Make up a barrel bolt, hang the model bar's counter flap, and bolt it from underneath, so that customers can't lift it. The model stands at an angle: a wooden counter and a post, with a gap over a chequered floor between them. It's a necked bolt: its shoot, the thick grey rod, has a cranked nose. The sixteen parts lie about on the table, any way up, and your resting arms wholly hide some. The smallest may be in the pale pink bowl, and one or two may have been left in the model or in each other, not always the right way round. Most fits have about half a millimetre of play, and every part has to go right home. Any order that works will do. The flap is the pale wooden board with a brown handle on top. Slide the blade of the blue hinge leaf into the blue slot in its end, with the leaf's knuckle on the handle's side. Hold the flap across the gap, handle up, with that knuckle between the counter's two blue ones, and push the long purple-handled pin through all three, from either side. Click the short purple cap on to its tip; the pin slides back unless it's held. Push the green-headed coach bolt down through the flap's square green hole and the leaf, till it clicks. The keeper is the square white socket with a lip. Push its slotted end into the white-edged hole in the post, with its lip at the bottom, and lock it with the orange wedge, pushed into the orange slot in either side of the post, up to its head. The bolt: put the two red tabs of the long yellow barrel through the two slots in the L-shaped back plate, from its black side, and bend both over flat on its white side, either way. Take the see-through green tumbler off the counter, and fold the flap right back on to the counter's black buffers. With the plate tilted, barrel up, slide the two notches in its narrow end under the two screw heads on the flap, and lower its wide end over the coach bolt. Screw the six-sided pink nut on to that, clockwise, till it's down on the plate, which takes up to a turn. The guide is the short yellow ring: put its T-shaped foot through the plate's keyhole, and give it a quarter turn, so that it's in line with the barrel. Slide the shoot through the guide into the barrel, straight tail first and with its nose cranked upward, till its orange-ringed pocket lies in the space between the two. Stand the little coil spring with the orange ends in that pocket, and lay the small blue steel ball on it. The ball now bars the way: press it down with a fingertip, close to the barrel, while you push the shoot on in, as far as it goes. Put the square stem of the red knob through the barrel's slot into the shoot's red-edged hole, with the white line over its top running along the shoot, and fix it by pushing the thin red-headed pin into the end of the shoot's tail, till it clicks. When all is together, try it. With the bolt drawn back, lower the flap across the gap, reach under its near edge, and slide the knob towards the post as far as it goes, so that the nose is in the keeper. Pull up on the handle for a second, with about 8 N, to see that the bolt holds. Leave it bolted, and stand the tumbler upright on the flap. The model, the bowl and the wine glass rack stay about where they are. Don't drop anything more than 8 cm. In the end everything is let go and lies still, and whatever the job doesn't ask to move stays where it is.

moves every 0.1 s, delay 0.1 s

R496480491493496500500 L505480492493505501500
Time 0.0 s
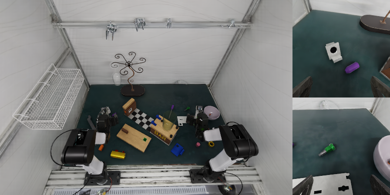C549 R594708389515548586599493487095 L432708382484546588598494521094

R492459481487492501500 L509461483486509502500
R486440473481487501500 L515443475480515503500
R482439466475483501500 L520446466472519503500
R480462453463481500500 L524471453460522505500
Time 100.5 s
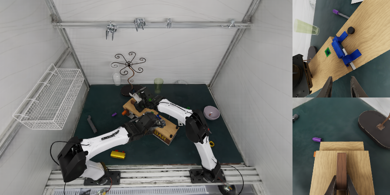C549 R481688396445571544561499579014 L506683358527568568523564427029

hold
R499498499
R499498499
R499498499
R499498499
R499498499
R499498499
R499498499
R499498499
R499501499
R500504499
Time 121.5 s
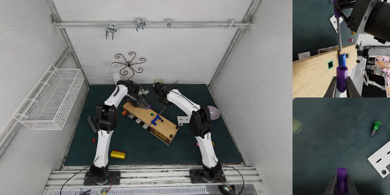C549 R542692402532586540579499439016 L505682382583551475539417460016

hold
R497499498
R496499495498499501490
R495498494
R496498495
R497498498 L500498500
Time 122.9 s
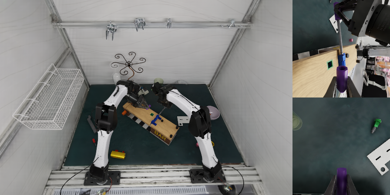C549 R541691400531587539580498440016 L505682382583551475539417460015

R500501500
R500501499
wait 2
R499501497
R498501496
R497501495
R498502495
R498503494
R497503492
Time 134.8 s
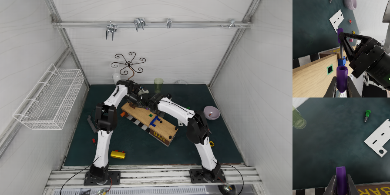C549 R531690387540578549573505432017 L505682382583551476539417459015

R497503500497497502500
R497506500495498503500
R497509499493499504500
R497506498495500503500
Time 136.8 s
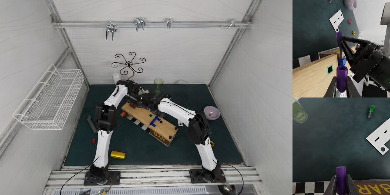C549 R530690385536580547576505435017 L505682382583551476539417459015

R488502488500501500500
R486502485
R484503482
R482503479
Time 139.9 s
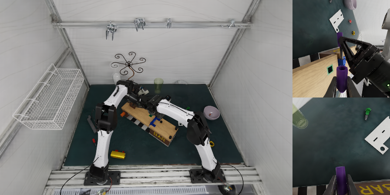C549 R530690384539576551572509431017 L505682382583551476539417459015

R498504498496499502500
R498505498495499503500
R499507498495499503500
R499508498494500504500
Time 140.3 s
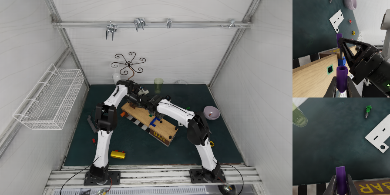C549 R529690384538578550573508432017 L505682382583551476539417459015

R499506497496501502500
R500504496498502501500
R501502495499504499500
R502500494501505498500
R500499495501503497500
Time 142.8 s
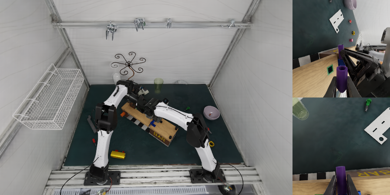C549 R524690377536578550574509433017 L505682382583551476539417459015

R495504496
R495504496
R495504496
R495504496
R495503497
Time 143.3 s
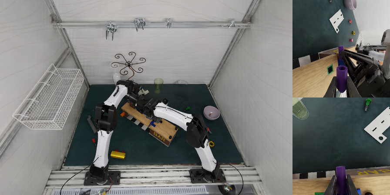C549 R524690377537578550574509433017 L505682382583551476539417459015

R495503497
R496504497
R496503497
R496504497
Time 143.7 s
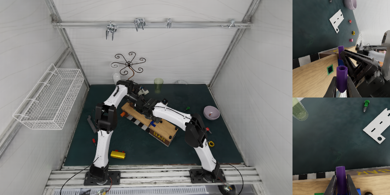C549 R524690377539577550573508432017 L505682382583551476539417459015

R496503497
R496503497
R496504497
R496504497
R497502497
R498501498
R498501497499499500514
R498501497499499500512
R499501499499499500507
R509501507
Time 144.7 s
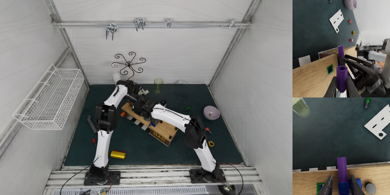C549 R520690373536578551574509434029 L505682382583551476539417459015

R513501511
R513501511
R504489500
R494478488
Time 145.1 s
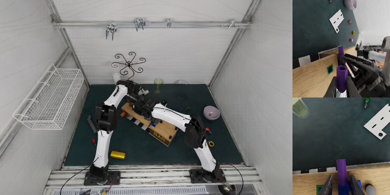C549 R522690375537578550573509432029 L505682382583551476539417459015

R490465486499496503500
R491461485497492507500
R499467492494486516500
R504461500493479526500
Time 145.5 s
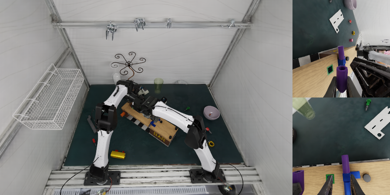C549 R519681373531580550575512434029 L505682382583551476539417459015

R505463507493474535500 L497500482502503513490
R499469515494471541500 L494500465505506526490
R489486516495468542500 L490501449510507537490
R480497515495464542500 L490498440515506542490
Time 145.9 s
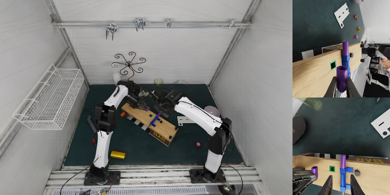C549 R528671374497590544578530445029 L504684377574561474548424457015

R476502515496463544495 L486505441521502542490
R476499515497463546495 L482516450526497541490
R478500512499463548495 L480529460531492537490
R480500510501463550495 L482534468536488533490
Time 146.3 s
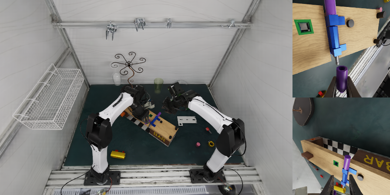C549 R530677379454585526573552457024 L502684352541589480567455441015

R481509509501463550495 L489529486535487525490
R484519509500463550495 L497520504534486516490
R487533506500465547495 L501509521526487508490
R491539503501468546495 L500503524518488503490
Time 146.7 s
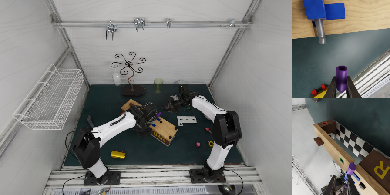C549 R530686384419558502554577467017 L499694338516599504575491435015

R491519499505477535495 L500497521512491500490
R491496499509485526495 L500496515509494499490
R492476497511492518495 L500497511506495499490
R494475500510495513495 L499497508505496499490
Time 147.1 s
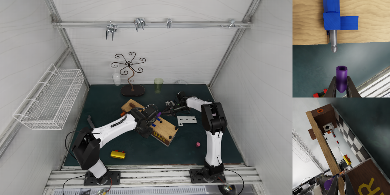C549 R529699385408534483538588471008 L499695342513598514579498439015

R495482500507496509495 L499497506504497499490
R496484500506497508500 L499497504503498499490
R497487500505498506500 L500498502
R498492499502499504500
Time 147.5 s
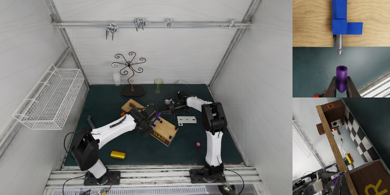C549 R528695385406528482531592477000 L499694344513597519581500442015

R499496500
R500498500
hold
hold
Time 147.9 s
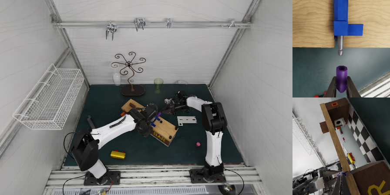C549 R528694385405526482529593478000 L499694344513597519581500442015

hold
hold
hold
hold
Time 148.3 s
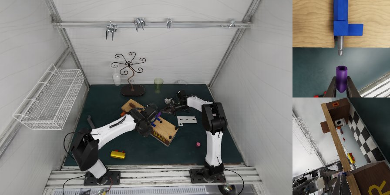C549 R528693385405526482529593479000 L499694344513597519581500442015

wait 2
R499501497 L501500502
R497501494 L501500504
R496501492500500498500 L502500506
R494501493 L503500508
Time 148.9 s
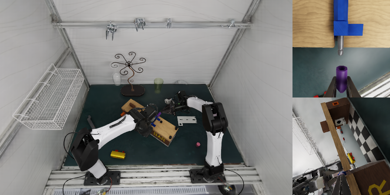C549 R528693384405526482529593479000 L499694344513597519582500442015

R493502494 L504500510
R494504496 L505500509
R495505497 L504501507
R495505497 L503501505
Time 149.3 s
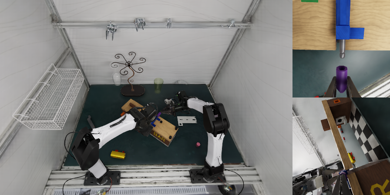C549 R527692383405526483529594480000 L499694345513597519582500442015

R496505497498499498500 L503501505
R496505497498499498500 L503501505
R496505497498499498500 L503501505
R496504497 L502501504
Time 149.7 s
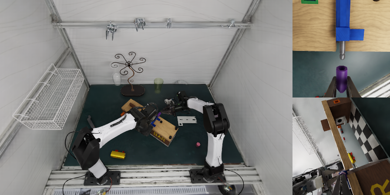C549 R527692383405526483529594480000 L499694346513597519582500442015

R496504497
R496503497
R496502497
R497502498
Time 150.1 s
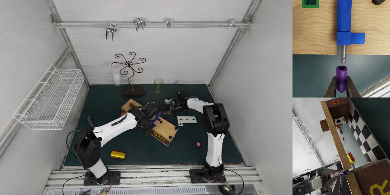C549 R527693383405527483530593481000 L500694347513597519581501442015

R497502497
R497501497
R497501497
R498501497
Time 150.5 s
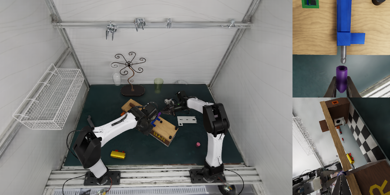C549 R527693383405528483531593481000 L500694347513597519581501442015

R498501497
R498501497
R498501498
R498501498
R498501498
R498501498
R498501498
R498501498 L502500500
R498501498 L505501501
R498501498 L505501501
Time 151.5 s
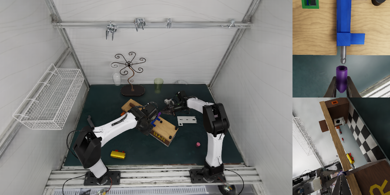C549 R527693383405528483531593480000 L500694347513597519581500442015

R498501498 L503501500
R498501498 L502500498
R498501498 L502499498
R498501498 L501499498
R498501498 L501499498
R498501498 L501500499
R498501498
R498501498
R498501498
R498501498
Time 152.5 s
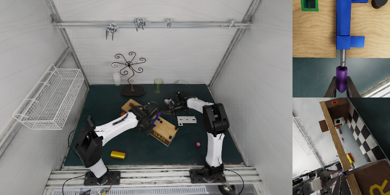C549 R527693383405528483531593480000 L501694347513597519582500442015

R498501498
R498501498
R498501498
R498501498
R498501498
R498501498
R498501498 L501499500499500501508
R498501498 L502499500
R498501498 L503498501
R498501498 L502500500
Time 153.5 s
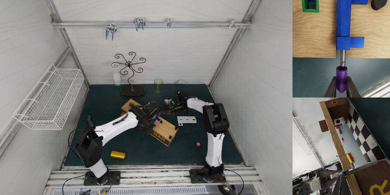C549 R527693383405528483531593480000 L501693348513597519582500443016

R498501498 L502501502
R498501498 L502501503
R498501498 L504501506
R498501498 L505501507
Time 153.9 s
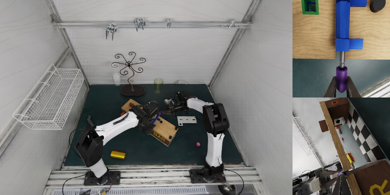C549 R527693383405528483531593480000 L501693348513597519582500443016

R498501498 L506501508
R498501498 L506501509
R498501498 L506500510
R498501498 L505500507
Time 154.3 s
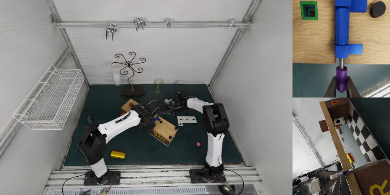C549 R527693383405528483531593480000 L503694350512598518582501443016

R498501498 L504500505
R498501498 L503500504
R498501498 L503500504
R498501498 L503501503
R498501498 L503500503
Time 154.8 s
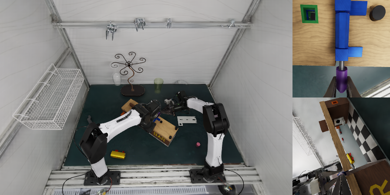C549 R527693383405528483531593480000 L503694350511598518582501443016

R498501498 L503500503
R498501498 L502501502
R498501498 L502500502
R498501498
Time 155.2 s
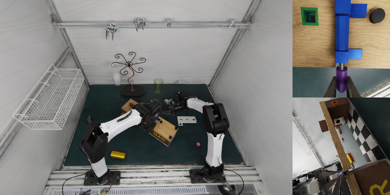C549 R527693383405528483531593480000 L504694351511598518582501443016

R498501498
R498501498
R498501498
R498501498 L500500500
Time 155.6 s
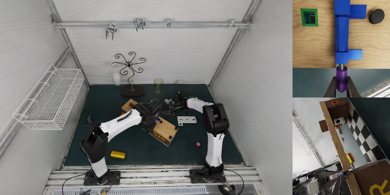C549 R527693383405528483531593480000 L504694351512598518582501442016

R498501498
R498501498
R498501498
R498501498 L499500500500500501514
R498501498 L500500500500500500512
R498501498 L499500500500500501507
R498501498 L498501500
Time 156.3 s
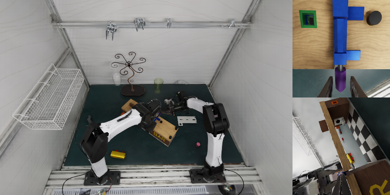C549 R527693383405528483531593480000 L504694351513597518581500442027

R498501498 L497501500
R498501498 L497501500
R498501498 L497485498502501502500
R498501498 L497470496504502501500
R498501498 L500459499514507502500
R498501498 L502454500523512502500
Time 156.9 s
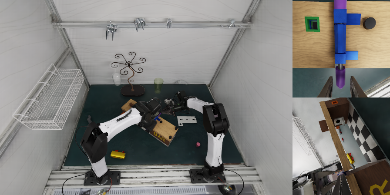C549 R527693383405528483531593480000 L505690352514597520581501441027

R498501498 L503460500533516503500
R498501498 L503467503540517502500
R498501498 L498483504544515502500
R498501498 L498492506547512501500
